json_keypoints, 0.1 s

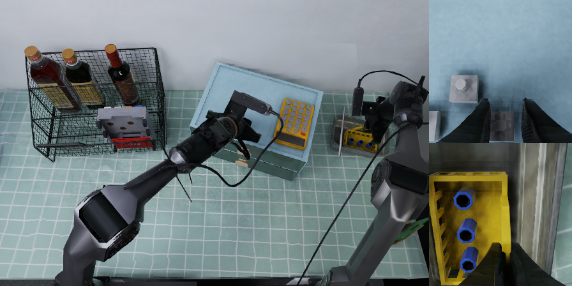R 460 -478 73, 12 -4 -99, 96 -25 13, 5. L 414 -77 188, 56 -32 -77, -49 -87 1, 19. Camera -1 1 937, 43 -1 -90, 0 -100 1
{"right": {"points": [445.0, -472.5, 192.3, 447.9, -474.6, 71.7, 471.4, -480.7, 74.9]}, "left": {"points": [347.2, -38.2, 280.1, 404.4, -94.0, 188.4, 423.7, -59.7, 188.0]}}

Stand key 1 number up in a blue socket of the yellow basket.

{"right": {"points": [445.0, -472.5, 192.5, 449.9, -475.0, 72.2, 469.1, -480.0, 74.8]}, "left": {"points": [347.4, -37.5, 277.6, 404.6, -92.4, 185.3, 424.0, -57.5, 185.3]}}
